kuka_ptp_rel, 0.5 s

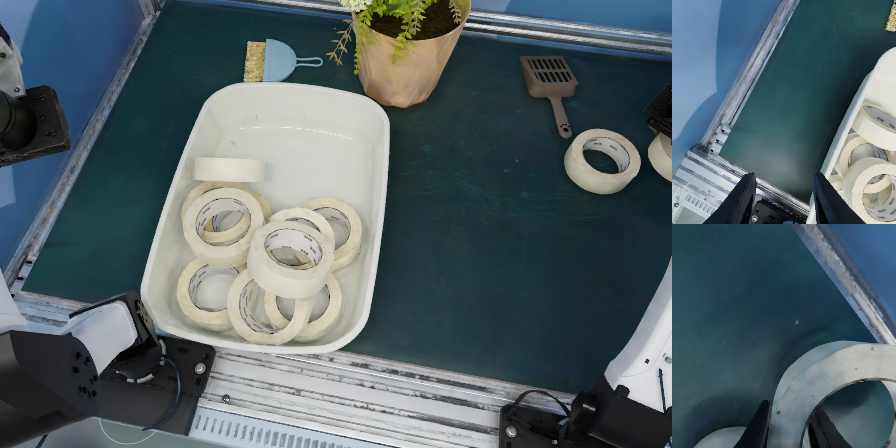R joints -14 141 122 -52 9 22, 533 -466 54, 29 -24 -93, -61 -79 2, 24. L joints 33 59 73 -76 2 3, 187 420 260, 42 23 -88, 49 -87 0, 42. Camera -117 -1 746, 47 9 -88, 19 -98 0

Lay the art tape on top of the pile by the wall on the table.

R: PTP_REL {A1 -0.14, A2 -0.27, A3 -3.77, A4 3.73, A5 0.17, A6 0.28}
R: GRIP(0.0)
L: GRIP(41.7)
